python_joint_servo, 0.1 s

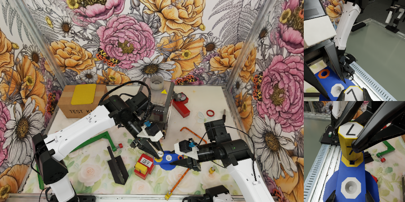R joints 14 49 53 -69 -63 -66, 111 -124 270, -2 91 -41, 100 4 6, 32. L joints -49 103 104 -76 68 71, 109 -69 321, -64 -67 -36, -73 68 3, 22. Camera -124 -52 883, 64 1 -77, 1 -100 -1
right.servo_j([0.248, 0.863, 0.928, -1.208, -1.095, -1.153])
right.gripper.move(0.032)
left.servo_j([-0.864, 1.790, 1.810, -1.319, 1.186, 1.236])
left.gripper.move(0.022)

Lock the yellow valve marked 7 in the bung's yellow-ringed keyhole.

right.gripper.move(0.000)
left.servo_j([-0.860, 1.782, 1.790, -1.296, 1.182, 1.228])
left.gripper.move(0.000)
